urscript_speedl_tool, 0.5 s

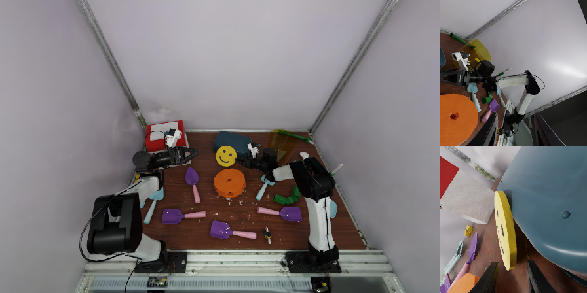R 104 756 529, -85 28 44, 48 75 44, 30. L -105 503 388, 98 -7 20, 4 -86 -50, 44. Camera 800, -1 77 64, 100 1 0

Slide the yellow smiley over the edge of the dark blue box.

speedl(in_tool([0.001, 0.001, 0.026, 0.00, 0.00, 0.00]), a=5) # right
rq_move(173) # right
speedl(in_tool([0.000, -0.002, 0.000, 0.00, 0.00, -0.01]), a=5) # left
rq_move(136) # left
